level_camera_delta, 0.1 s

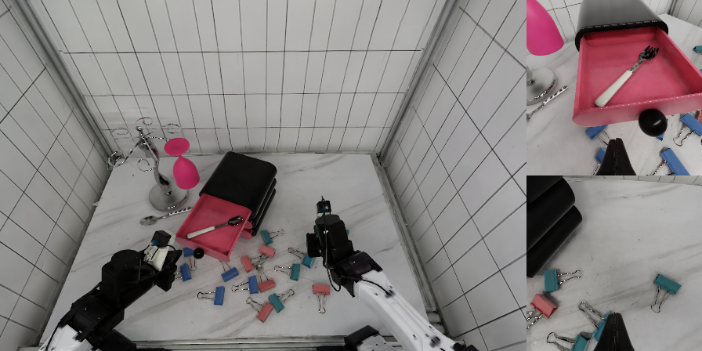R 160 755 418, -7 66 75, 99 -1 10, 0. L -232 733 342, 44 48 76, 86 2 -51, 0. Camera 901, 0 76 65, 100 0 0

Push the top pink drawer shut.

R500500500500500500501 L508504517502501497500
